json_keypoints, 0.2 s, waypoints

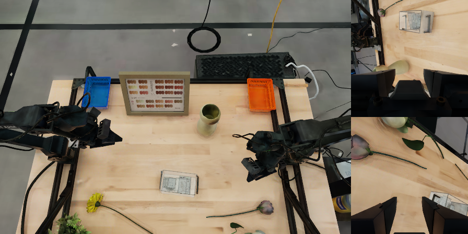R -114 -264 160, -52 38 -77, -24 80 55, 33. L -12 203 255, -4 -75 -66, 2 66 -75, 45. Camera -275 -10 1047, 40 2 -91, 1 -100 -1
{"right": {"points": [-51.8, -309.3, 252.1, -107.9, -285.3, 145.5, -120.3, -243.1, 174.5]}, "left": {"points": [-7.6, 293.6, 334.1, -11.2, 224.7, 230.6, -12.7, 181.9, 279.7]}}

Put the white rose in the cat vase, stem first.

{"right": {"points": [-94.1, -307.3, 259.7, -137.5, -287.4, 146.7, -157.8, -248.2, 173.1]}, "left": {"points": [-7.5, 293.4, 334.2, -11.0, 224.8, 230.5, -12.5, 181.7, 279.7]}}
